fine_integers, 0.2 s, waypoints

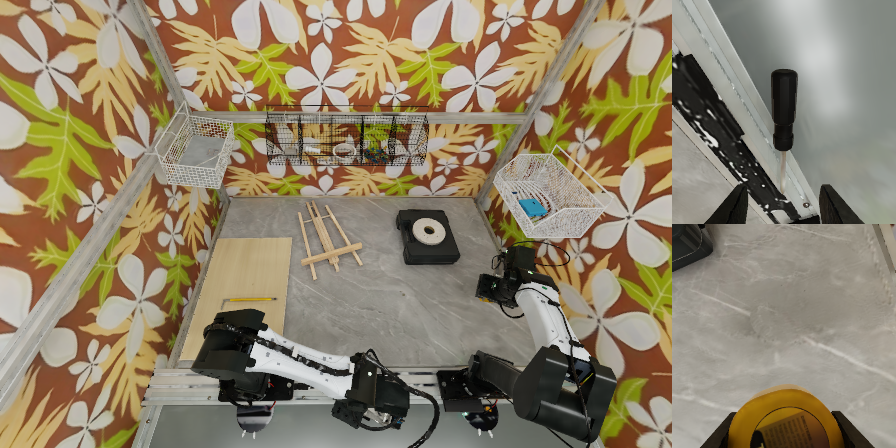R 231 -386 105, 35 -15 -93, -38 -92 1, 55. L -46 49 77, -1 2 -100, -91 41 2, 46. Camera -135 91 880, 64 -1 -77, -1 -100 1
23057,-38630,10503,29500,-5842,5746,5504,-4584,4942,7722,-16964,26346,384,4641

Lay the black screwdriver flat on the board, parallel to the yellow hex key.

23057,-38630,10503,29500,-5842,5746,1448,-5346,3015,3625,-16903,26507,63,4730
